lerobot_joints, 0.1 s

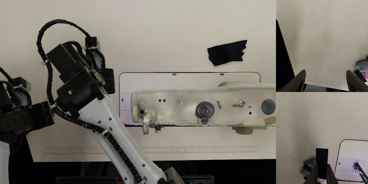R joints 37 130 116 -72 3 33, 372 107 94, 9 1 -100, 7 -100 0, 16. L joints 25 98 68 -62 0 9, 263 288 76, -3 -3 -100, 28 -96 2, 70. Camera 371 4 741, -6 -2 -100, 0 -100 2
{"right_j1.pos": 36.8, "right_j2.pos": 129.7, "right_j3.pos": 116.4, "right_j4.pos": -72.2, "right_j5.pos": 2.6, "right_j6.pos": 33.2, "right_grip.pos": 17, "left_j1.pos": 25.1, "left_j2.pos": 98.2, "left_j3.pos": 67.7, "left_j4.pos": -61.6, "left_j5.pos": 0.4, "left_j6.pos": 9.3, "left_grip.pos": 74}

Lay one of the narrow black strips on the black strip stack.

{"right_j1.pos": 33.3, "right_j2.pos": 129.9, "right_j3.pos": 122.1, "right_j4.pos": -75.7, "right_j5.pos": 3.9, "right_j6.pos": 18.4, "right_grip.pos": 13, "left_j1.pos": 22.5, "left_j2.pos": 95.5, "left_j3.pos": 65.7, "left_j4.pos": -60.3, "left_j5.pos": -0.3, "left_j6.pos": 5.7, "left_grip.pos": 74}
